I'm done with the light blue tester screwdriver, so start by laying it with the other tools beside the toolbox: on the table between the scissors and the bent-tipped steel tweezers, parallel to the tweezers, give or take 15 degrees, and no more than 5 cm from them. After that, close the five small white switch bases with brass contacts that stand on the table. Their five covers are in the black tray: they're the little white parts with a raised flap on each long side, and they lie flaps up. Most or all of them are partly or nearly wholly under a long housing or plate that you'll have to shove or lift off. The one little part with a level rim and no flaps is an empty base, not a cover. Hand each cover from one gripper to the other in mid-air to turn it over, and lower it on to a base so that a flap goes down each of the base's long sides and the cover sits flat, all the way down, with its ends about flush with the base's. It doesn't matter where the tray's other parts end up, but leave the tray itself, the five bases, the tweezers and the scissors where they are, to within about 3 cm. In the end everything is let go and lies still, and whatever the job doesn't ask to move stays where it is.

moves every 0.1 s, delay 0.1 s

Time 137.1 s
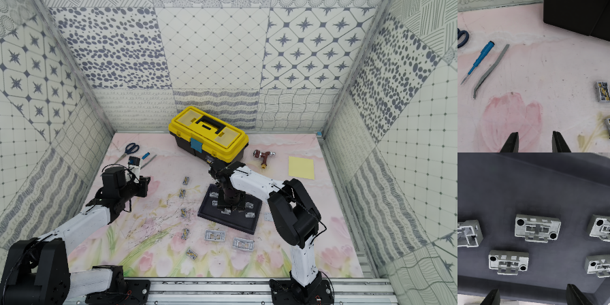C550 R501709350500600497600500492054 L414690376515558580598500482028

R484497505502511500500
R485497505502511500500
R485497504502510500500
R488497504502507500500
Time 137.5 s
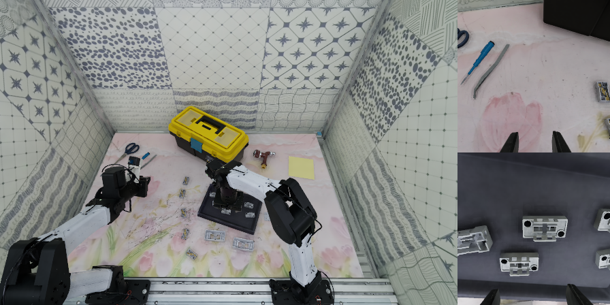C550 R498708350500600497598499481054 L414690376515558580598500482028

R491497503502504500500
R493498504
R493498504
R493498504
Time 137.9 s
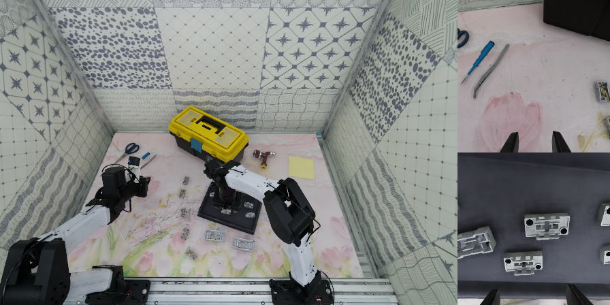C550 R497708350500600497597499477054 L414690376515558580598500482028

R493498504
R494498503
R496499502
R498500502
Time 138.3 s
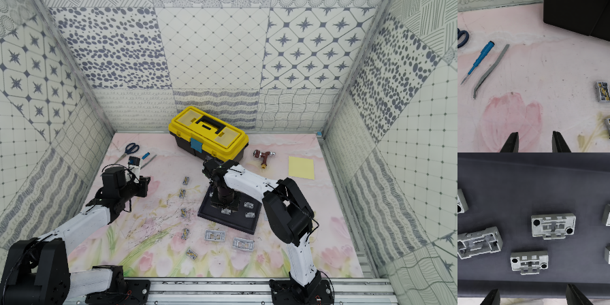C550 R496708351500600498597500477054 L414690376515558580598500482028

R500500502
hold
hold
hold
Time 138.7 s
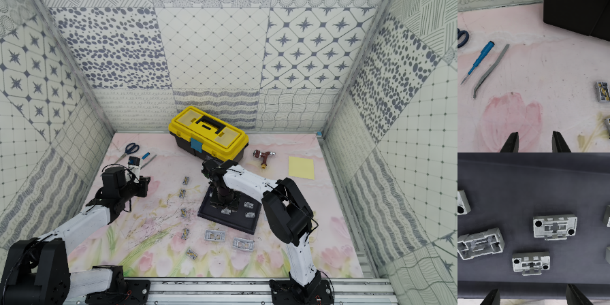C550 R495708351500600499597499477054 L414690376515558580598500482028

R500507502500500500494
R499512503500500500494
R499516505
R500517505
R501514504
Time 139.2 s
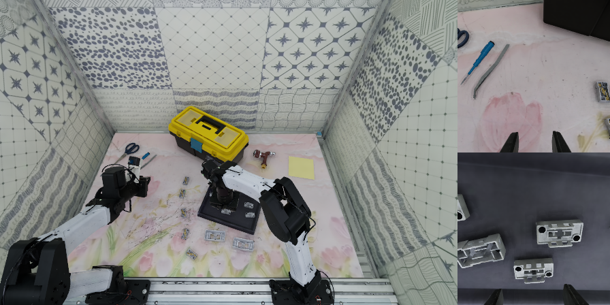C550 R495711352501600498597499477049 L414690376515558580598500482028

R502513502
R504514499
R506513498
R507514497
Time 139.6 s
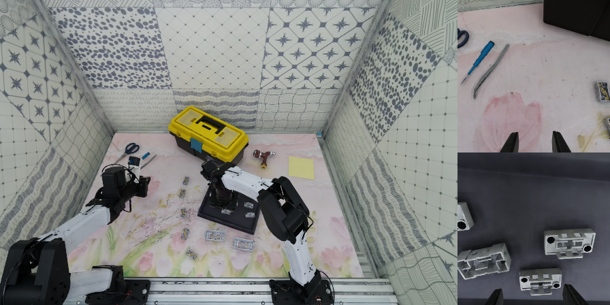C550 R494713353500600499597500477049 L414690376515558580598500482028

R506514497
R506512497
R505510498
R505507499
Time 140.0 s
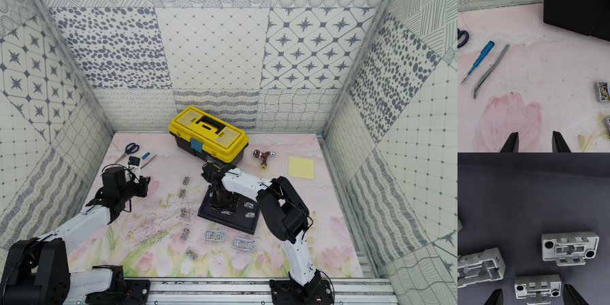C550 R494715352500600499597500477049 L414690376515558580598500482028

R505507499
R506507498
R506507498
R505506498
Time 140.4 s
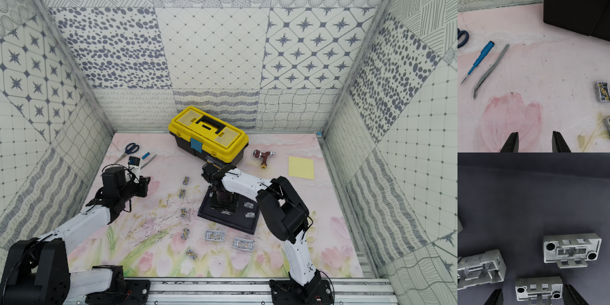C550 R495716352500600499597500477049 L414690376515558580598500482028

R503503499
hold
hold
hold
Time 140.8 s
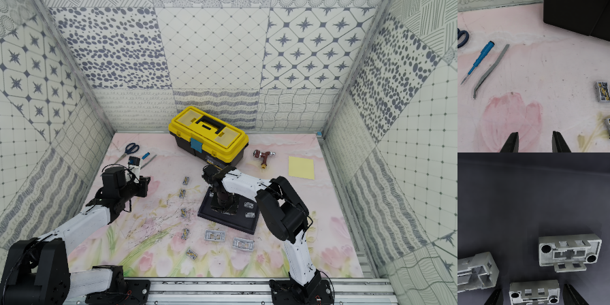C550 R495717352500600499597499477049 L414690376515558580598500482028

hold
R501500500500500500480 L500500500500500500516
R500500500500500500480 L500500500500500500516
R500499500500500500490 L500500500500500500508
R499499500500500500494
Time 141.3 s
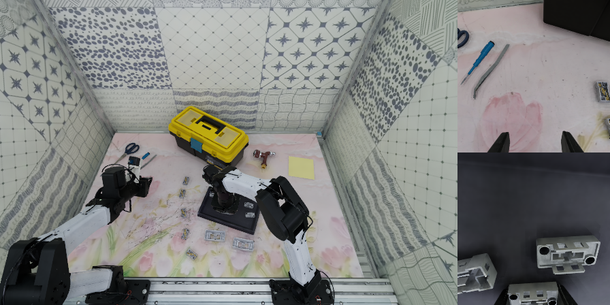C550 R495717352500600499597499477035 L414690376515558580598500482044

R499499500500500500494
R499499500500500500494
R499484501502498502504 L509499498498501494500
R498469501504496503500 L519499496495503488500
R498462501505495504500 L523498495494504486500
R495461503510491509500 L529496494493505481500
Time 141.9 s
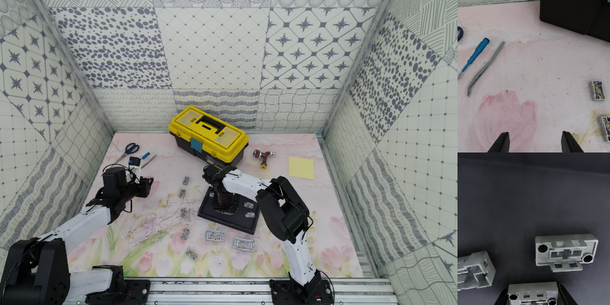C550 R496716351501600498598499479035 L416691375518560578598494481044

R492465505515487513500 L534494493492505477500
R492473505517484515500 L539495492491505474500
R491479506518483515500 L541494491490506472500
R486480510519482517500 L541494491490506471500
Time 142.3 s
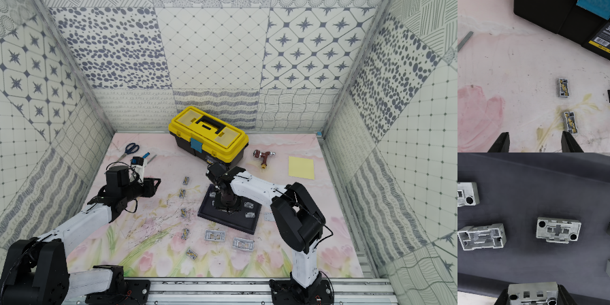C550 R497708350492599508599509490035 L426690373534560573594474478044

R483479512520481519500 L541494491489506471500
R481476513521481520500 L542495491489506471500
R480474513521481521500 L543493492490506471500
R479473513521480522500 L542492493491506470500
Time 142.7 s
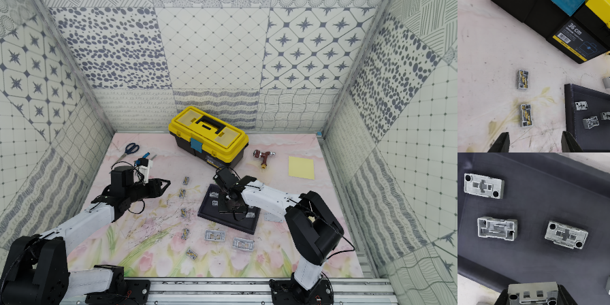C550 R497707350479595521598520509035 L437689369552557564583448478044

R478472513521480522500 L542492492491506470500
R478471512522479522500 L541495490490506470500
R477470511522479523500 L541495490489506471500
R477468510523479523500 L540493491490506471500
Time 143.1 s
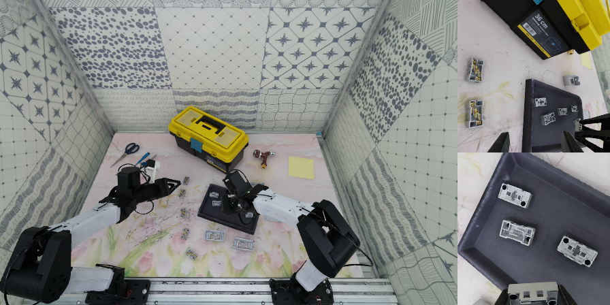C550 R496705352462587530591530529035 L449687367569546556564426481044

R476466511523479523500 L539491491491506471500
R476464510523478523500 L539490491491506470500
R476463509524478524500 L538488491492506470500
R478462508524477524500 L538486492493506470500
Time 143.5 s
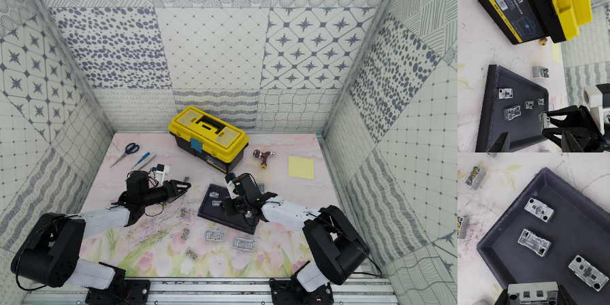C550 R494703354442574535578537551035 L462688363583531546539408491044

R478461506524477524500 L537483492493506470500
R478459506525477524500 L536481493494505470500
R478461504524478522500 L532479493495505472500
R481466501520481518500 L523480494497503477500
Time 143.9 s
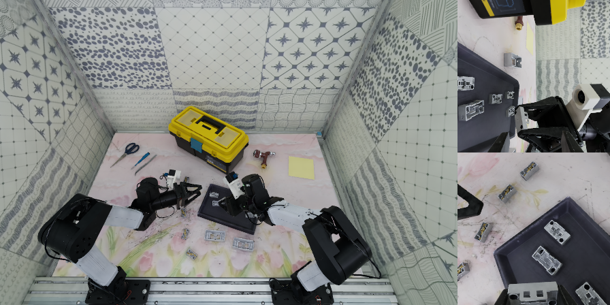C550 R492699355428559536564538567035 L473688361591515540517401499044

R482469500519481518500 L512481496500502485500
R484471499520480519500 L503483498502500491500
R486473498521478520500 L500490499502500495500
R486471497522477520500 L500496498501500497500
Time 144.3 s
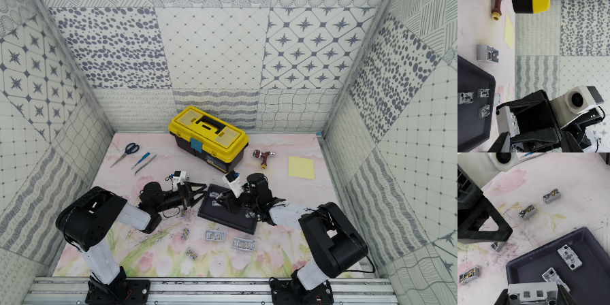C550 R489695357415543531547534581035 L477683360593502538502400501044

R486467496523476521500
R487465495525476521500 L500501498
R488466494525476521500 L500504498
R489465494525477521500 L500504499
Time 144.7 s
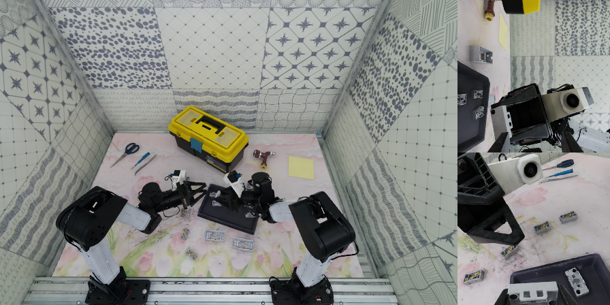C550 R487693358406526521528527592035 L477682360593500538500400500044

R490466494521481517500 L500503499
R491464496522481517500
R492464496523480518500
R493470496520483515500
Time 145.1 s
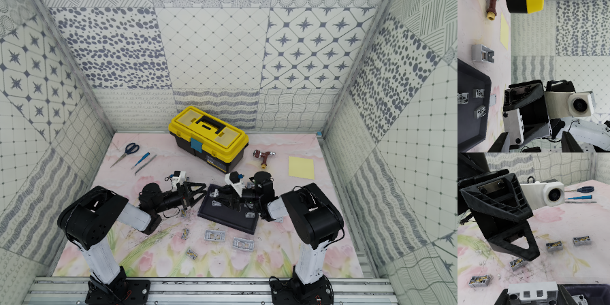C550 R485689358401511510511515598035 L477683359593501538500400501044

R496477494514488511500
R498477492511491507500
R498480494508493506500
R498485496506495504500
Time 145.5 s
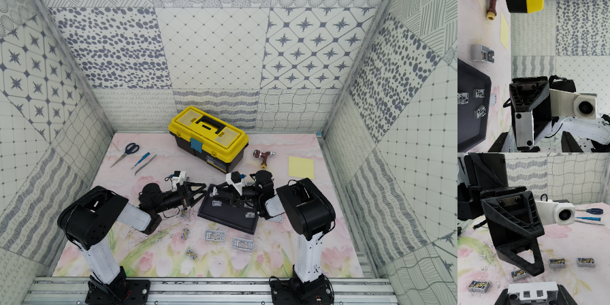C550 R484687357400504504504507600035 L477683359593500538500400501044

R498485497505496504500
R499489498504497503500
R499493499502498502500
R500497499
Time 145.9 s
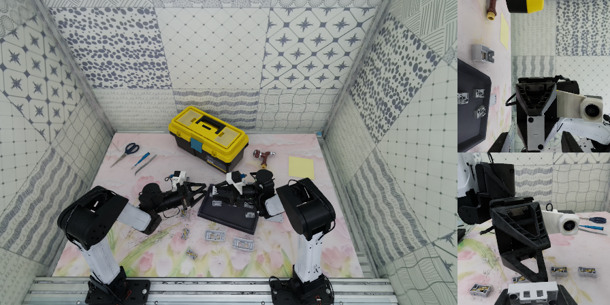C550 R484683357400501500500503600035 L477683359593500538500400501044

hold
hold
hold
hold
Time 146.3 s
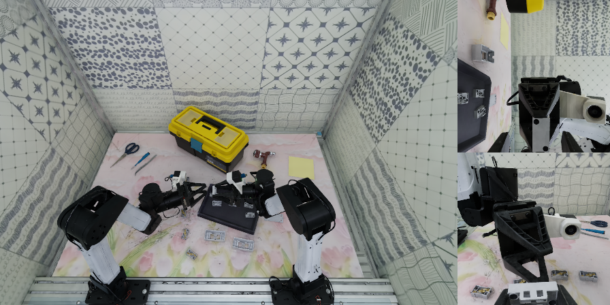C550 R484682357400500499499502600035 L477683359593500538500400501044

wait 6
L507499498
L512498497
L514498498
L511498502
L508497505500497500500
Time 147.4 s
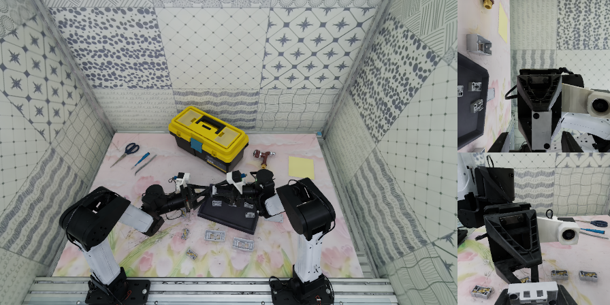C550 R484683357400500499499502600035 L481683356594501534500400501044

L506496506501497500500
L506495506501497500500
L506494505501497500500
L507494505501497500500
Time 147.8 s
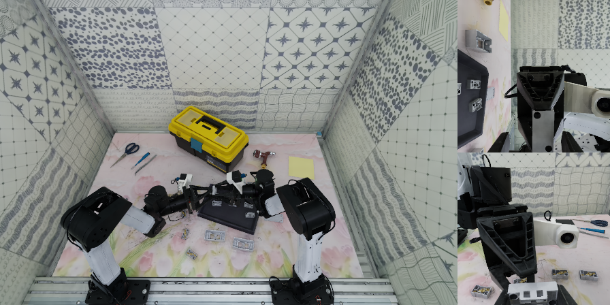C550 R484683357400500499499502600035 L483684355594502534501400502044

L504493506502497500500
L502492508502497499500
L500491508503496499500
L500491508503497499500
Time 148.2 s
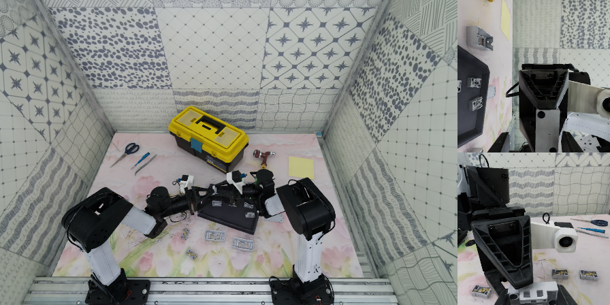C550 R484683357400500499499503600035 L484684355594503535502400503044

L500491508503497499500
L500491507503498499500
L500492506502498499500
L499494504
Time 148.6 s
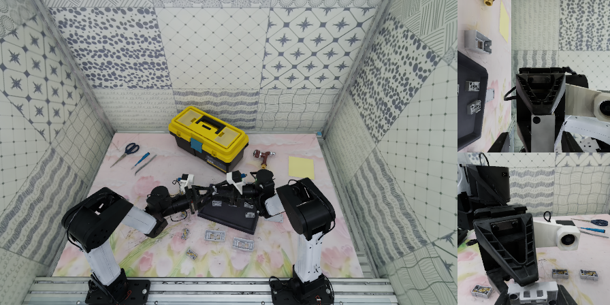C550 R484683356400500499499503600035 L484683356593502536501400502044

L499496502
L499496501
L500496501
L500497501
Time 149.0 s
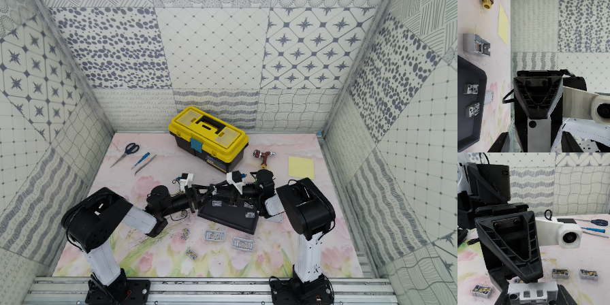C550 R484683356400501499499503600035 L484683356593501537501400501044

hold
hold
hold
L499500500500500500467
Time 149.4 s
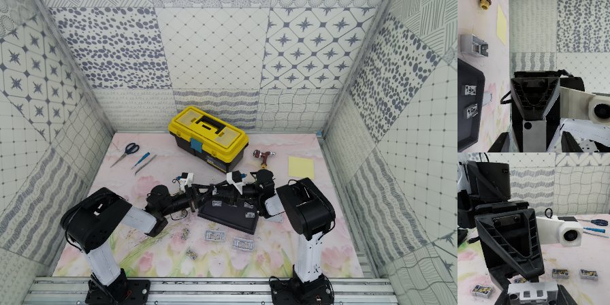C550 R484683356400501499499503600035 L485682356593501537501400501044

L500500499500500500467
L500500499500500500483
L500500499500500500492
L499500500500500500492
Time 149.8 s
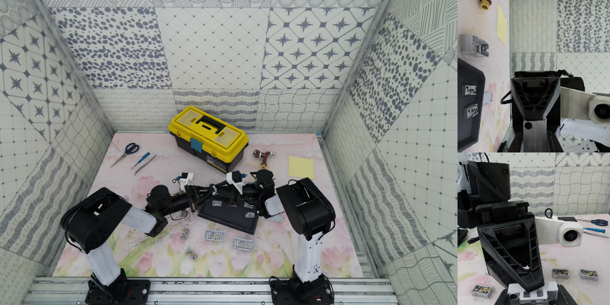C550 R484683356400500499499503600035 L485682356593501537501400501020

L499500500500500500492
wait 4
R500500500500500500514
R500499500500500500513
R499499500500500500509
hold
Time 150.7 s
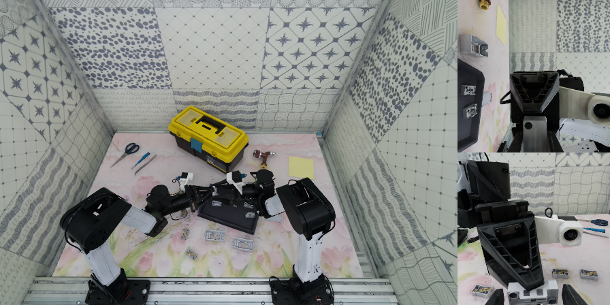C550 R484683356400501499499503600048 L485682356593501537501400501020

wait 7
R512501501497503497500 L488505503500501506490
R524504502494507494500 L475509507501503513490
R524505502490511490500 L470513512500504520490
R516503503489514488500 L474518512500507524490
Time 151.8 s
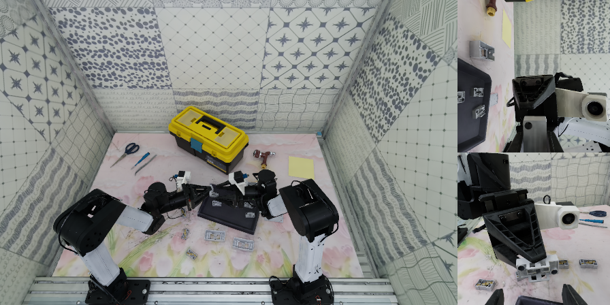C550 R489685357400506505506510599048 L478682360592508539509400498020

R507507502487515487500 L483523510498510527490
R506514502484516485500 L483530508496510529490
R505519500482516484500 L481534506494510530490
R505517500483517484500 L479533504494510530490
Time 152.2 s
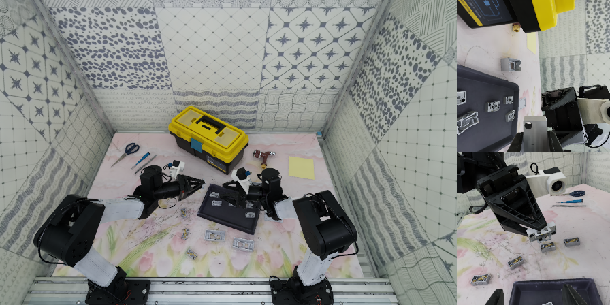C550 R492686358404519520524522595048 L472685367589530535534406493020

R505516500483517484500 L478531504495509529490
R506516500483517484500 L476532504495508530490
R507515501482518485500 L474536505494507530490
R507512502482518485500 L473538506493507531490
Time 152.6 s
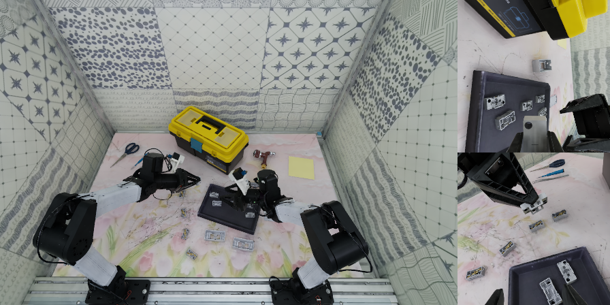C550 R493690358411536528540531586048 L468688372582548531554416488020

R506507504484518486500 L472537506493507531490
R505503506485518486500 L471535506494507531490
R505503506485519486500 L470533506494506531490
R506503505485519486500 L469532507494506531490
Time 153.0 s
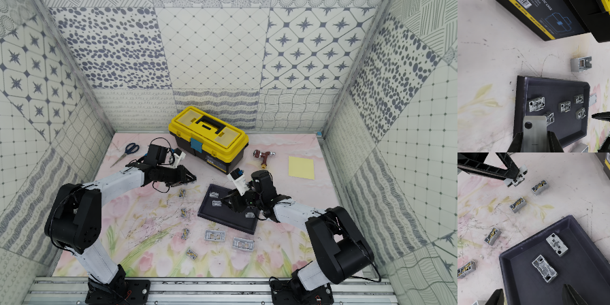C550 R495696358425557534561539569048 L461695378565571526576437483020

R507503504485519486500 L468531508494505531490
R508502504485519486500 L468530508495505531490
R507503504485519486500 L468529507495505531490
R507505503485519486500 L469528507495505531490
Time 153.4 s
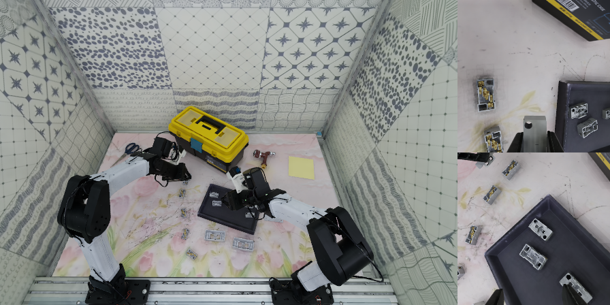C550 R497697359440572536577539551048 L453701383544586525589461478020

R506507501489514489500 L476522503495504523490
R507509499488514489500 L484517497495503515490
R507508500487515488500 L492512492494502509490
R504506502485516487500 L496509493495501505490
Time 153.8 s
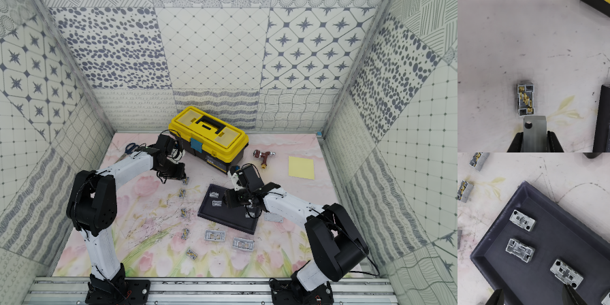C550 R499701358454583532587535534048 L447704386529593524594477476020

R505506502485517487500 L499508494495500503490
R507508499484518486500 L500508495495500503490
R509510496483519485500 L501507495496500502490
R509509496483519484500 L500505497
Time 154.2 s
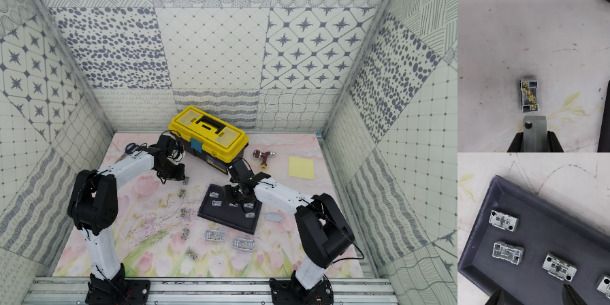C550 R499702360467591526594529517048 L447705385527594522595478476020

R510508496483519484500 L500502498
R510508495484518484500
R511508493484517484500
R509506492487513488500
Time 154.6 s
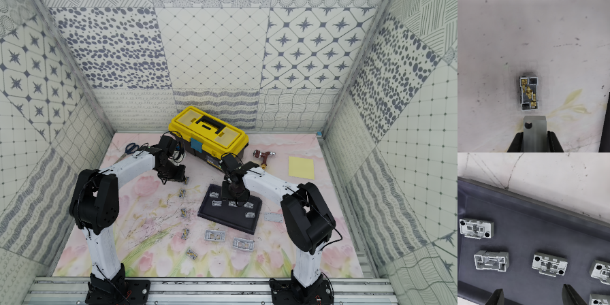C550 R500705361484598515598517496048 L447706384526594520595479476020

R510505492487513488500
R509505492487514487500
R507503494489511489500
R507502494493507492500
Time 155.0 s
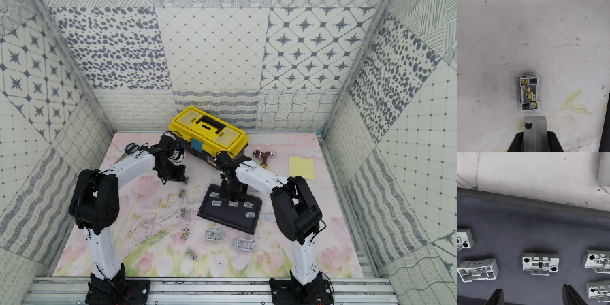C550 R501708361495600503598505480048 L447706384526594520595479476020

R507500492495504494500
R505498494498502496500
R502498497499501497500
R501498498
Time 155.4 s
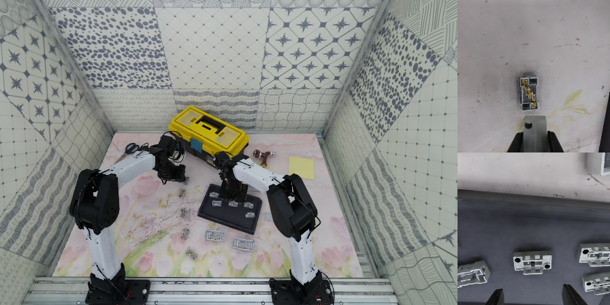C550 R503708359499600499597501477048 L447706384526594520595479476020

R500498499
hold
hold
hold
